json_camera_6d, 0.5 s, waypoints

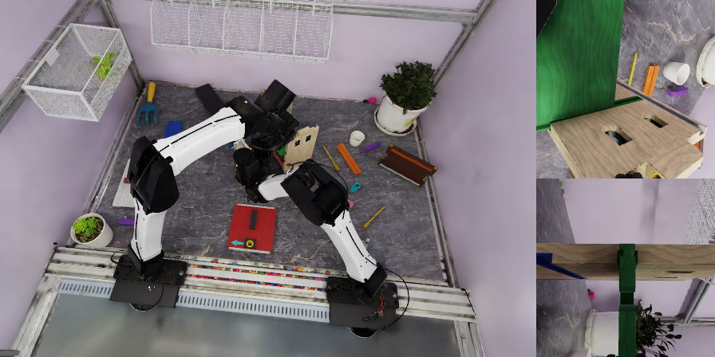R 9 -142 966, 43 -77 46, 2 -50 -86, 8. L 70 -126 862, 49 8 87, 64 -71 -30, 0. Camera 888, 2 -50 -87
{"right": {"position": [0.009, -0.142, 0.966], "rotation": [-0.901, -0.382, 0.203, 0.019, -0.504, -0.863], "gripper": 0.008}, "left": {"position": [0.070, -0.126, 0.862], "rotation": [-0.592, -0.701, 0.398, 0.641, -0.709, -0.295], "gripper": 0.000}}

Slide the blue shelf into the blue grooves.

{"right": {"position": [0.026, -0.151, 0.971], "rotation": [-0.900, -0.386, 0.200, 0.021, -0.498, -0.867], "gripper": 0.005}, "left": {"position": [0.071, -0.127, 0.864], "rotation": [-0.592, -0.700, 0.400, 0.639, -0.710, -0.297], "gripper": 0.000}}
